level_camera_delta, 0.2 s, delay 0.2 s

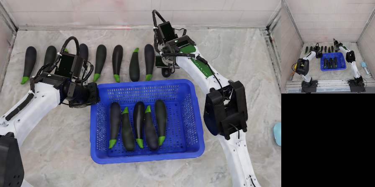R 105 837 543, 1 92 40, -100 -1 5, 39. L -159 785 355, 35 91 23, -93 37 -6, 13. Camera 883, 0 90 43, 100 0 0

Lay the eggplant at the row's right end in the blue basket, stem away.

R506382479511500499494 L500500500500500500494
